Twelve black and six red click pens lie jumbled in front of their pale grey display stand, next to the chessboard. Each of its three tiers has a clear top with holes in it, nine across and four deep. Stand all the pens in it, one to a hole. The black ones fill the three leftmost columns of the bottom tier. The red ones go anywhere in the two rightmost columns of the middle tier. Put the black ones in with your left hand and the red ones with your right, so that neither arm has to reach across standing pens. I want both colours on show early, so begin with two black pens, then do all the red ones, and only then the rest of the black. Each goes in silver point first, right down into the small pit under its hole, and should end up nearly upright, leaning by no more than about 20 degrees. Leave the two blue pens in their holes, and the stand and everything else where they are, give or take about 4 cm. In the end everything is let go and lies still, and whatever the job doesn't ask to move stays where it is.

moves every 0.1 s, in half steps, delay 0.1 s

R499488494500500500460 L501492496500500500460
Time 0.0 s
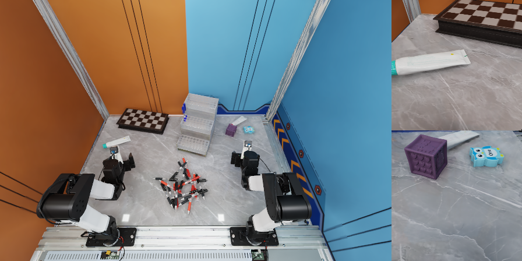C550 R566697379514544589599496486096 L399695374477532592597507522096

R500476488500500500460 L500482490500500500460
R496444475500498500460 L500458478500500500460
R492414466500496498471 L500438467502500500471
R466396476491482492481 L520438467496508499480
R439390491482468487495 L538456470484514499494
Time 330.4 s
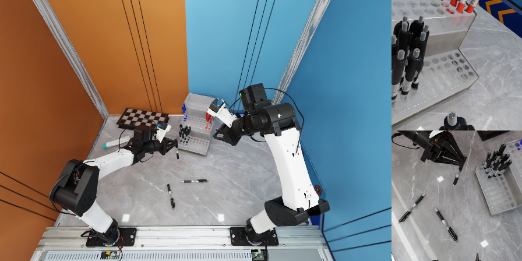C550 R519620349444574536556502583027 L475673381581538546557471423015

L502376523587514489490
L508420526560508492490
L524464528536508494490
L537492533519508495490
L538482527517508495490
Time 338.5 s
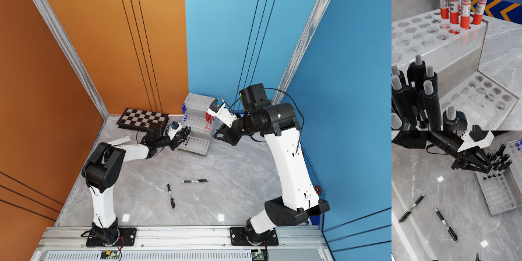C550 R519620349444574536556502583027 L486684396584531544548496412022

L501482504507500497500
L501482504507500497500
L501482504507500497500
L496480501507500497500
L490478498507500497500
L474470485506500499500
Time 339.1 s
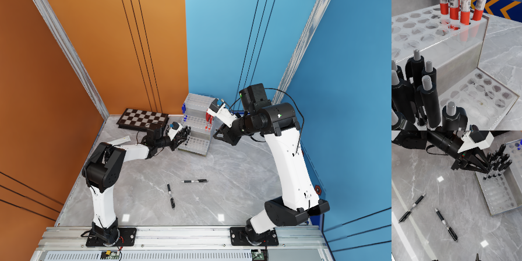C550 R519620349444574536556502583027 L486684396584532544548496412020

L460462473
L469470446508508514514
L482482430509514528514
L518522398513528555509
L542564373515536576500
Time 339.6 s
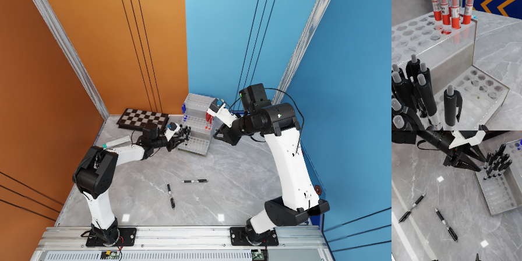C550 R519620349444574536556502583027 L483679390583535544545505411033

L548594342517552592500
L529602332519558603500
L489586338525566604500
L464564342529574602500
L441542348528582598500
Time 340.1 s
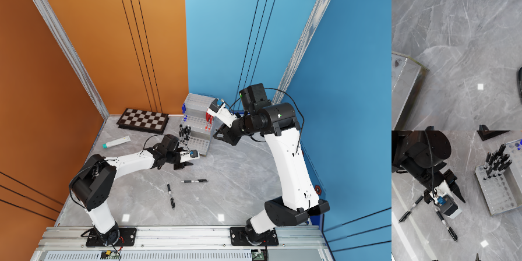C550 R519620349444574536556502583027 L495693360567571522499530405034

L424534351526586596500
L406522354522592593500
L392512360519596591500
L381500376516596586500
L377490389512594583500
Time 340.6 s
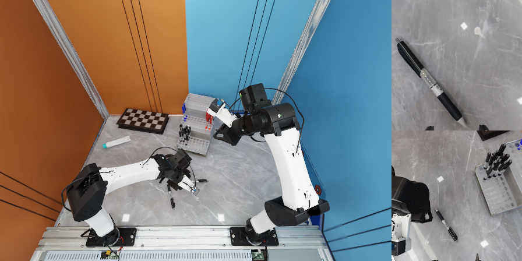C550 R519620349444574536556502583027 L487698333530595510433528431034

L389502416508576568500
L403514439505560556500
L425524465499534538500
L439532477498518526500
L450524481495508519500
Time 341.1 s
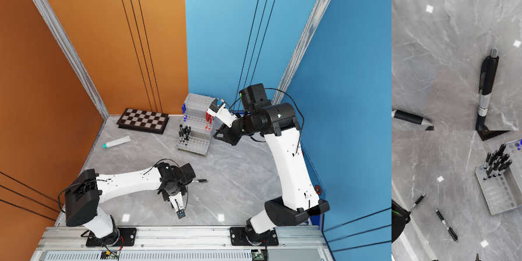C550 R519620349444574536556502583027 L477699321504599511406507468034

L460516483496504513500
L470508487494500511500
L470508487494500509500
L470508485494498509500
L470508485494498509500
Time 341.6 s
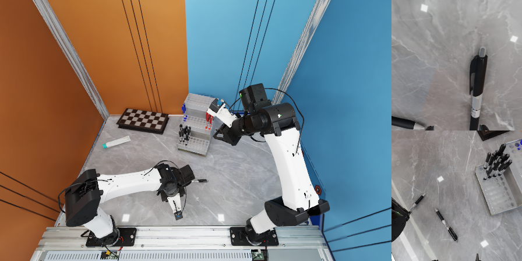C550 R519620349444574536556502583027 L475701321502599511405505470034

L474506487494498509500
L479500490497498508500
L487498494
L490498496
L494498497
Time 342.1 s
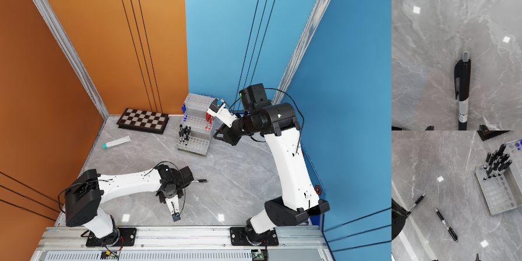C550 R519620349444574536556502583027 L472702319497600509404500470034

hold
hold
hold
hold
L500508500
L500516502
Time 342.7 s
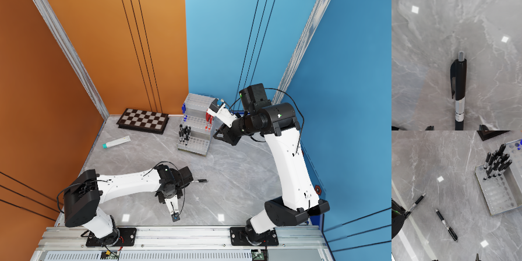C550 R519620349444574536556502583027 L471702319497600509405499470034

L500536502498500498500
L505552505
L509562508
L514566511
L516560511
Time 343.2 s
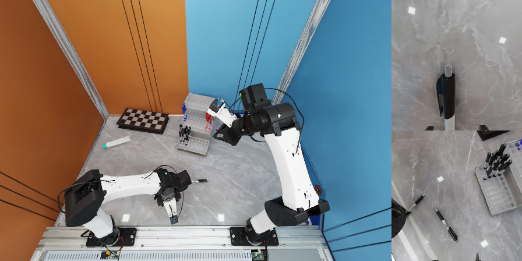C550 R519620349444574536556502583027 L469709318495600508405498470034

L518550511
L516536511
L514528511
L511522508
L509518506
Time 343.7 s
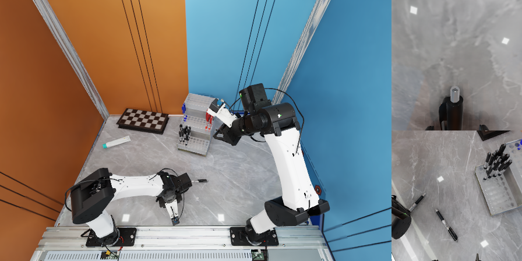C550 R519620349444574536556502583027 L470715319497600509405500470034

L508516503
L506516503
L504516503
L504512503
L504508501
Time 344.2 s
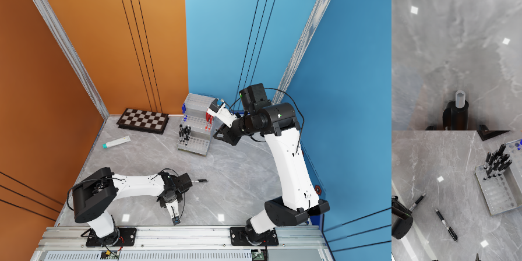C550 R519620349444574536556502583027 L470716319497600509405500469034

L502508500
L502508500
L502508500
L502508500
L502508500
L502508500
L502508500
L502508500
L502508500
L502508500498500502473
L502508500498500502473
L496508499497500504486
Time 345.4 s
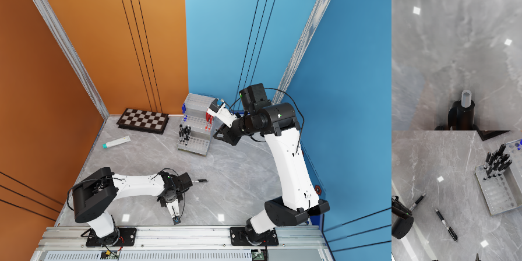C550 R519620349444574536556502583027 L471716319499600509405502469018

L494508497497500504493
L494508497497500504493
L494506497497500504493
L494506497
L494506497
L492500497
L492494497
L502472500498492498490
L509452506499484492490
L540438527500460467490
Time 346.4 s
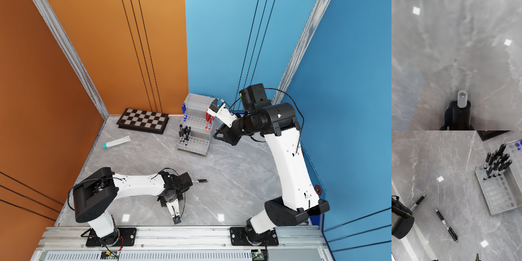C550 R519620349444574536556502583027 L471716320498600508405501468015

L571426549504438444490
L593418571503416421490
L609412586502406407490
L611398596496402394490
L605386599491404389490
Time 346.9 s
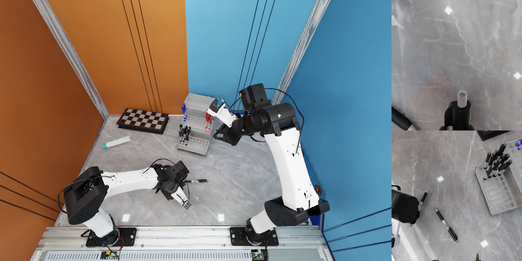C550 R519620349444574536556502583027 L480708330524596512431526433015

L596358602486410380490
L591332605485418374490
L573308606484430369490
L559290606484442367490
L536282608488456372490
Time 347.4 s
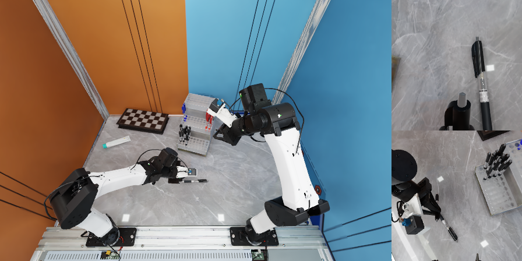C550 R519620349444574536556502583027 L490692348565570530501539408015

L520276607491468375490
L497272599498482382490
L478274590503492387490
L456292578517502403490
L438302566529506416490
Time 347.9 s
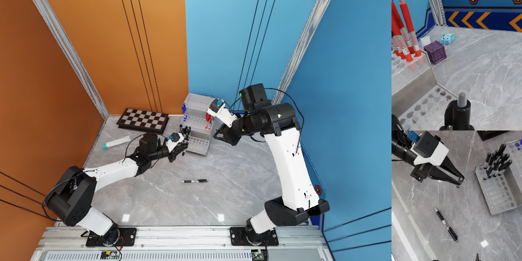C550 R519620349444574536556502583027 L488664371586523545544513411015

L425360560535502439490
L417420555533496459490
L441490549520492479490
L464540546506490489490
L506542538501496494490
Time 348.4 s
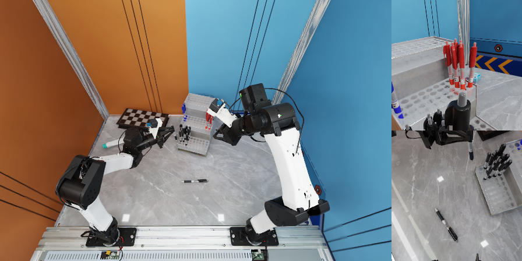C550 R519620349444574536556502583027 L472657387585498553553504415015

L531528534505502495490
L536494528511504494490
L534464524518504491490
L526448513520502491490
L519444505520500491490
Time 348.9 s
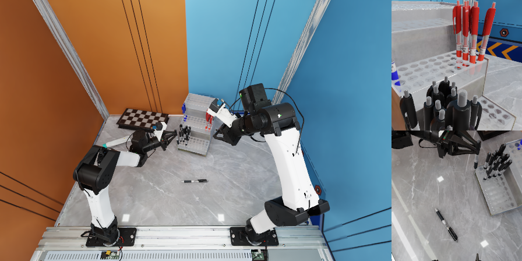C550 R519620349444574536556502583027 L474672393585504552552498415015

L511446504519500493490
L511446504517500493490
L511448504517500493490
L511448504517500493490
L510454502515500493490
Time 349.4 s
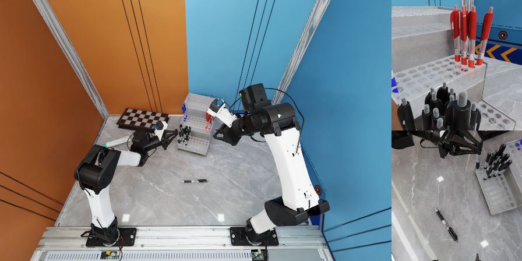C550 R519620349444574536556502583027 L475670394586501552552499414015

L504466501511498496490
L500480500507498497490
L498488500
L498490500
L498492500
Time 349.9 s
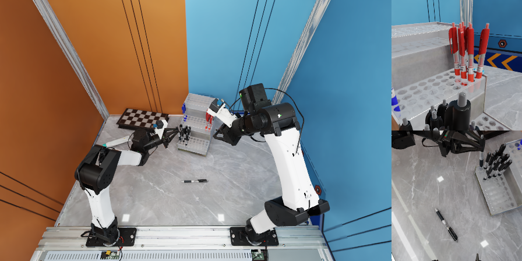C550 R519620349444574536556502583027 L476666394586497552552503414015

L500494498
L500494498
L500494498
L500494498
L500496498
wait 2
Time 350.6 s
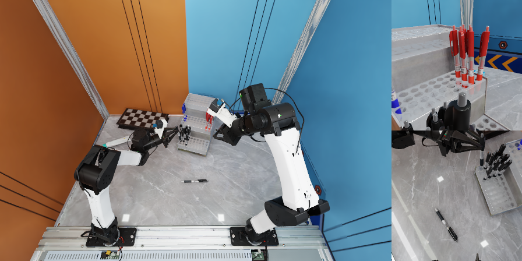C550 R519620349444574536556502583027 L476665394585496552552503415015

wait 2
L502508500
L504514503
L507528507
L508544510496500501490
L508554512
L508564514
L504556511
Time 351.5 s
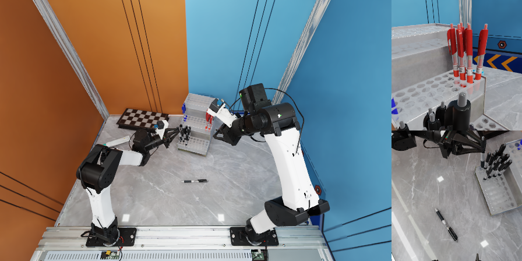C550 R519620349444574536556502583027 L478667394586496551551503414015

L502542511
L501530508
L501524506
L501526506
L501528506
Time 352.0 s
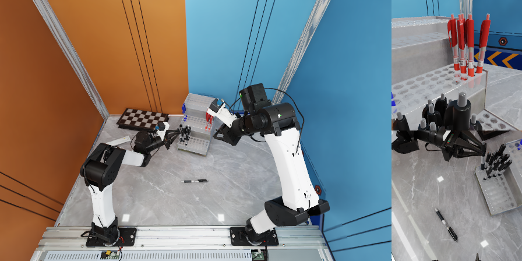C550 R519620349444574536556502583027 L478670394586496551552503414015

L501530506
L501526504
L502516502
hold
hold
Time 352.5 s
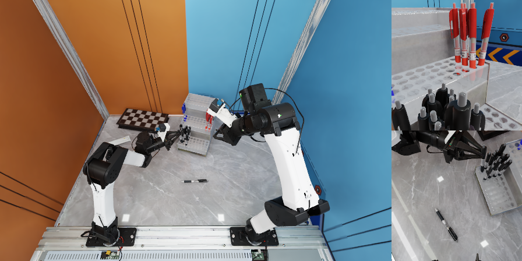C550 R519620349444574536556502583027 L478674395586498552552502414015

hold
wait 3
L500504500
L500506500
L502514502
L502522502
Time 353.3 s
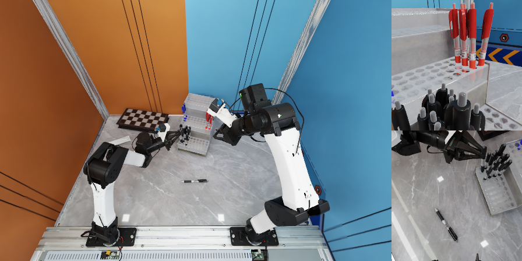C550 R519620349444574536556502583027 L478674395586497552552502414015

L503526505498498502490
L505526505495498503490
L508520510493498507490
L510520514490500510490
L510528514485500514490
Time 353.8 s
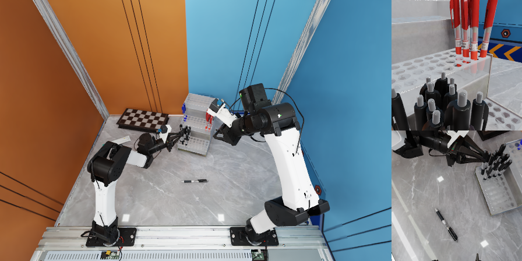C550 R519620349444574536556502583027 L480678396585499552552501415015

L508538512481500517490
L507542509483498515490
L505540505487498514490
L502532502492500509490
L500528500495500507490
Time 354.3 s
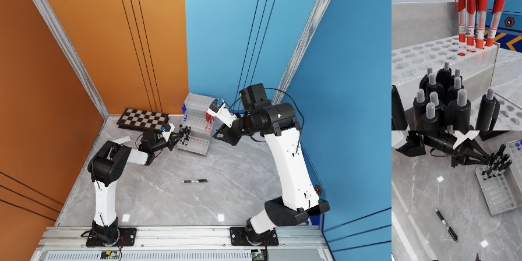C550 R519620349444574536556502583027 L481682398585508552552498415015

L498522500495500505490
L498516500497500506490
L498512498
L498512498
L498512498
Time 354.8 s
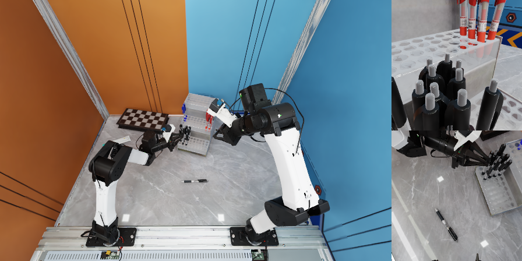C550 R519620349444574536556502583027 L481684399585509552553498415015

L498510498
L498506498
L498504498
hold
hold
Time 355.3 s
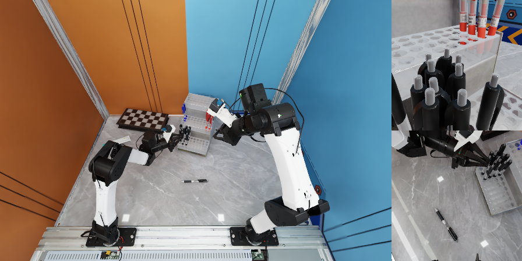C550 R519620349444574536556502583027 L481685399585511552553498415015

L498502498498500500514
L500502500498500500505
hold
hold
hold
hold
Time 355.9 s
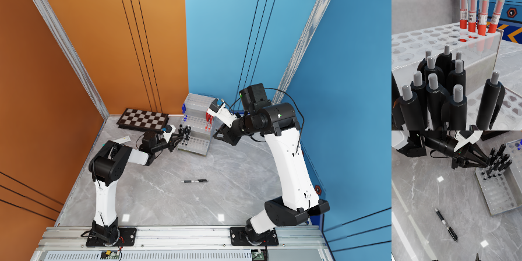C550 R519620349444574536556502583027 L481686399585512552553497415020

hold
L494496497
L489494494
L473486481
L458478470
L459466465497500506512
L469448468496502510512
L503454462486504520508
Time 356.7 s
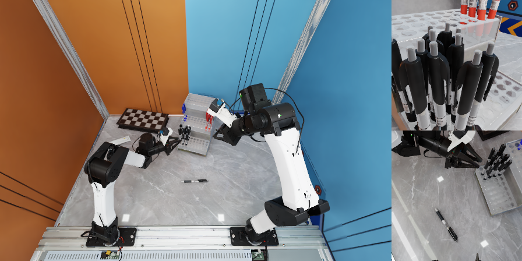C550 R519620349444574536556502583027 L476687395584516552554494416027

L528478454475506530500
L544508443462506542500
L554520436459508552500
L561536442457510562500
L564550448458512568500
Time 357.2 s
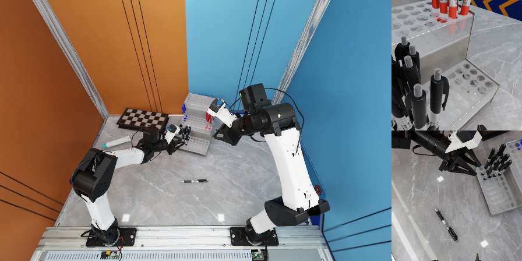C550 R519620349444574536556502583027 L484682387581539544551492414031

L568564445460516576500
L566592434457520586500
L546610409457524596500
L527606391460528601500
L500582370468534604500
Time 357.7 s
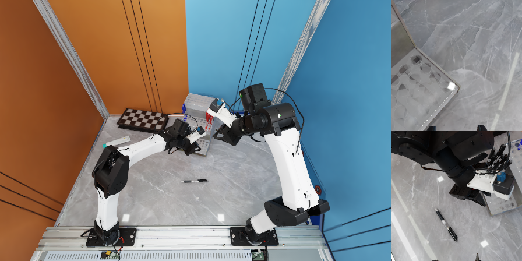C550 R519620349444574536556502583027 L506688378561576524540497408031

L481560361472538605500
L456544356476542603500
L436534355480546602500
L421542381483538588500
L420546411485530573500
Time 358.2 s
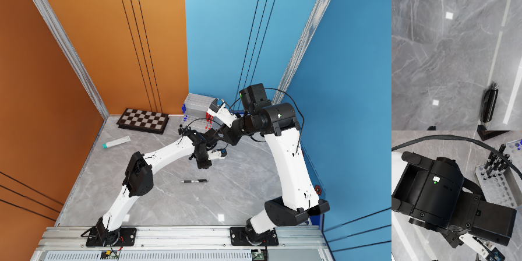C550 R519620349444574536556502583027 L513695355517598506513504401031

L430546447487516551500
L445540478493508531500
L461524493495502517500
L471516493496500513500
L480502499497500508500
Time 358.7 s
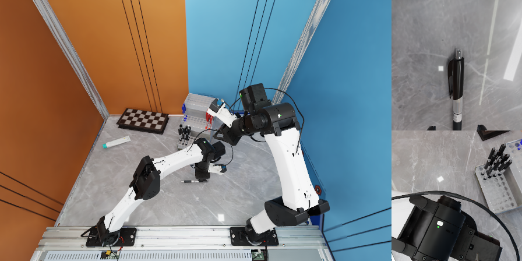C550 R519620349444574536556502583027 L506702346495600500502501400031

L484498499497500506500
L484498497497500506500
L484498497497500506500
L484498497497498506500
L486498498
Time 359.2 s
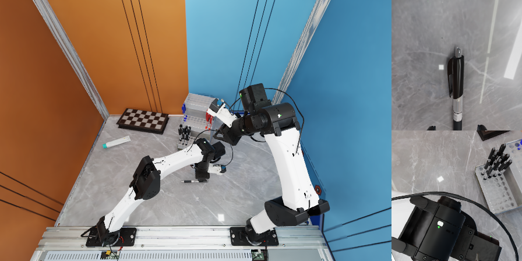C550 R519620349444574536556502583027 L506702346494600500501501400031

L488500498
L494500499
hold
hold
hold
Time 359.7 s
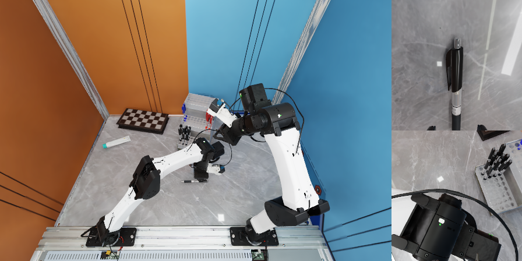C550 R519620349444574536556502583027 L504702345492600499502499400031

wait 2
L502508502
L501516504
L501536506
L501556506
L501568506
L505566509
L508558510
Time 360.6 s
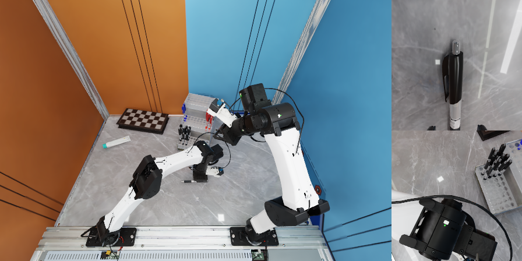C550 R519620349444574536556502583027 L503708345490599498502498400031

L508550510
L509542508
L505534505
L503526505
L500522502
